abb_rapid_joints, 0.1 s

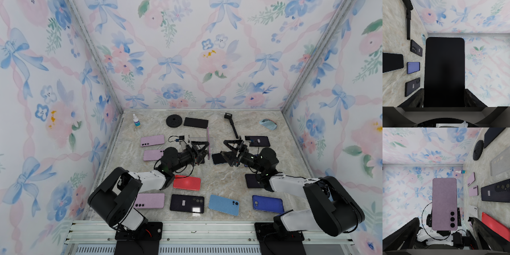R joints 20 82 23 59 -39 90, 304 -76 209, 50 87 1, 1 0 -100, 91. L joints -35 88 30 58 26 -89, 302 10 213, 50 -87 1, -1 0 100, 68. Camera -117 75 885, 63 0 -78, 0 -100 0
T_ROB_R: MoveAbsJ [20.5,81.7,23.3,59.2,-39.5,90.0], vmax, fine, tool0;
T_ROB_R: g_MoveTo 91.0;
T_ROB_L: MoveAbsJ [-34.5,87.6,29.8,58.1,25.5,-89.1], vmax, fine, tool0;
T_ROB_L: g_MoveTo 68.1;

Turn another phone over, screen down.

T_ROB_R: g_MoveTo 91.9;
T_ROB_L: MoveAbsJ [-34.5,87.9,29.7,57.8,25.5,-88.8], vmax, fine, tool0;
T_ROB_L: g_MoveTo 27.3;
